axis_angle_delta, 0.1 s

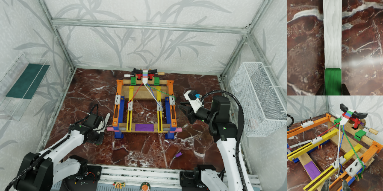R 265 -177 297, 59 72 -37, 77 -64 0, 16. L 181 252 23, 25 -4 -97, -14 -99 1, 20. Camera -155 -23 967, 57 3 -82, 6 -100 0

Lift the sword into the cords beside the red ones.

right position: 0.0 0.0 0.0; gripper: 1.6
left position: -0.1 1.8 5.9; rotation: -0.42 -0.55 -0.72 2.6; gripper: 0.0
